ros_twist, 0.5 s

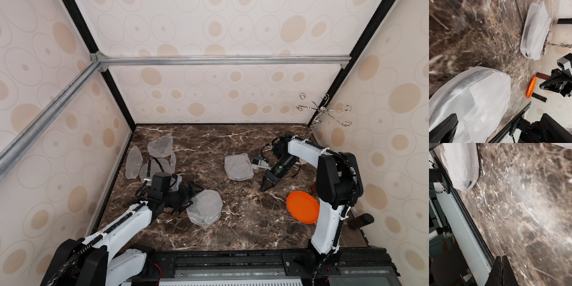R 265 -158 83, -46 57 -68, 42 -54 -73, 0. L 239 134 80, 34 -72 -60, 29 -53 80, 96. Camera -58 62 795, 64 -1 -77, -1 -100 1

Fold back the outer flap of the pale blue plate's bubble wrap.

right_twist: {linear: {x: 0.000, y: 0.000, z: 0.000}, angular: {x: 0.00, y: 0.00, z: 0.00}}
right_gripper: {position: 0.000}
left_twist: {linear: {x: 0.015, y: -0.016, z: 0.004}, angular: {x: 0.00, y: 0.01, z: -0.01}}
left_gripper: {position: 0.096}
